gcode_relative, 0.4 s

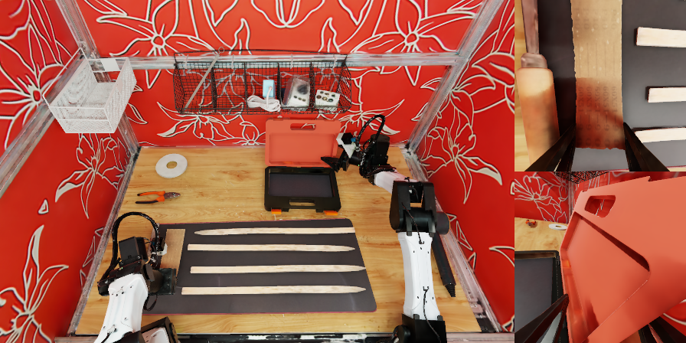R 644 -197 89, 53 83 -16, 84 -50 21, 80. L 177 347 26, 31 -4 -95, 1 -100 5, 58. Camera -124 69 875, 65 0 -76, -1 -100 -1

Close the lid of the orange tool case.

T1 G91 G1 X-41.0 Y-4.7 Z33.8 A-7.7 B-4.4 C0.3 S65.5
T2 G91 G1 X0.1 Y0.0 Z-0.3 A-0.2 B-0.3 C0.1 S72.1
